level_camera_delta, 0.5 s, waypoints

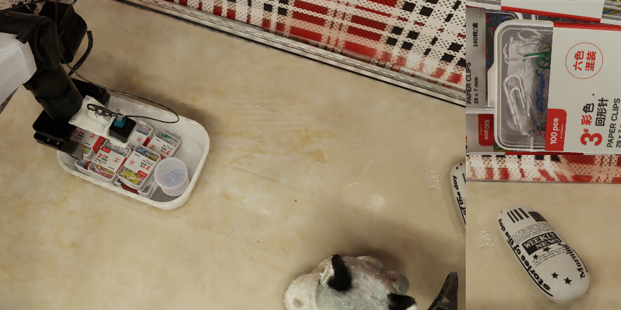R 346 677 91, 39 22 90, 92 -5 -39, 90. L -254 719 362, 10 99 -9, -39 -5 -92, 68. Camera 787, -1 91 41, 100 1 0

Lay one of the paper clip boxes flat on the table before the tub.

R500500500 L502437447505500497482
